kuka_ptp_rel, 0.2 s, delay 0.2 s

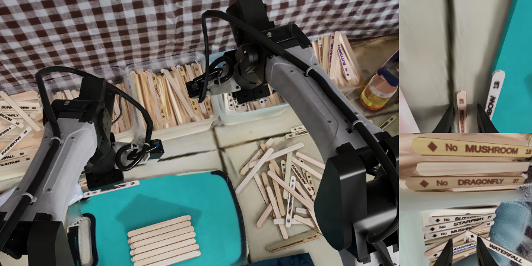R joints 6 138 123 -54 0 -89, 554 -172 82, 37 5 -93, 92 8 37, 26. L joints -14 136 109 -63 0 72, 441 120 13, 0 2 -100, -100 -7 0, 26. Camera 147 6 758, 42 -10 -90, -22 -97 1

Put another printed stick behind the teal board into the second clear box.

R: PTP_REL {A1 -0.14, A2 -0.16, A3 4.31, A4 -5.11, A5 0.05, A6 -0.04}
R: GRIP(26.5)
L: PTP_REL {A1 -0.10, A2 0.21, A3 0.17, A4 -0.06, A5 -0.19, A6 -0.12}
L: GRIP(17.3)
